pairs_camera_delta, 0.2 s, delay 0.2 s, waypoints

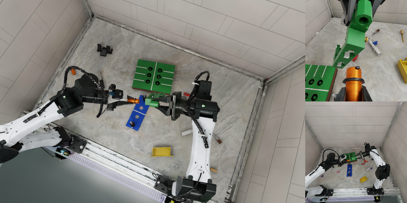R 17 5 730, -89 -13 44, 2 -97 -24, 26. L -91 -3 756, 92 11 38, -6 99 -15, 19. Camera 1012, 0 -26 -97

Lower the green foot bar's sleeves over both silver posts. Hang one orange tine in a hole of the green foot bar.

R: position x=+0 y=+0 z=+0 rotation rx=+0.0 ry=-0.6 rz=-0.3 grip=-26 | L: position x=+1 y=-1 z=-1 rotation rx=+0.0 ry=+1.0 rz=+0.1 grip=-19
